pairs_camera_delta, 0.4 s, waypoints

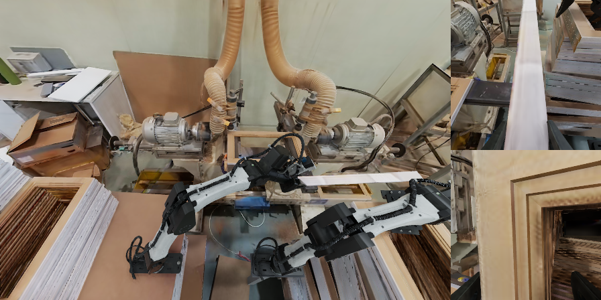R 585 218 602, 38 32 87, -6 94 -33, 85. L 293 119 657, 88 26 39, 7 74 -67, 40. Camera 849, 3 -66 -75

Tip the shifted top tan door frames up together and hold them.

R: position x=+3 y=+0 z=+2 rotation rx=+0.2 ry=-0.3 rz=-1.1 grip=-1 | L: position x=+0 y=+3 z=-1 rotation rx=-0.3 ry=-0.9 rz=+0.6 grip=-40
